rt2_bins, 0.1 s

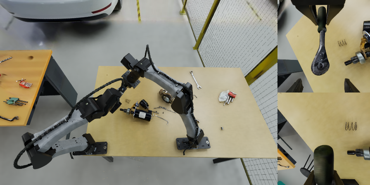R 328 86 197, 13 42 -90, -59 -69 -41, 24. L 217 149 240, 70 -16 -70, -59 -69 -43, 58. Camera -185 38 957, 52 -3 -86, -5 -100 1

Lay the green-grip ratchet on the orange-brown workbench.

0 128 128 128 128 128 128 255 135 128 124 128 127 128 97
